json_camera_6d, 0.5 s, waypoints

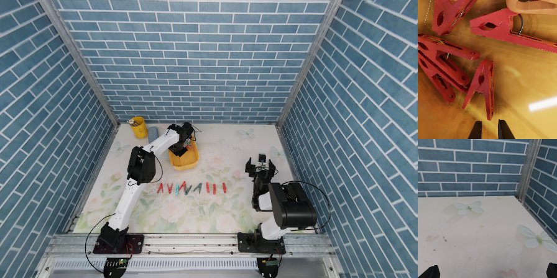R 265 113 890, 21 -65 73, 97 9 -20, 92. L -202 85 1035, -29 45 84, 74 67 -10, 15. Camera 879, 1 -64 -77
{"right": {"position": [0.265, 0.113, 0.890], "rotation": [-0.067, -0.751, -0.657, 0.974, 0.092, -0.205], "gripper": 0.092}, "left": {"position": [-0.202, 0.085, 1.035], "rotation": [0.607, -0.594, 0.529, 0.739, 0.667, -0.099], "gripper": 0.015}}

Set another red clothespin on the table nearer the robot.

{"right": {"position": [0.265, 0.113, 0.890], "rotation": [-0.066, -0.751, -0.657, 0.974, 0.094, -0.205], "gripper": 0.092}, "left": {"position": [-0.202, 0.097, 1.054], "rotation": [0.604, -0.583, 0.543, 0.737, 0.668, -0.103], "gripper": 0.017}}
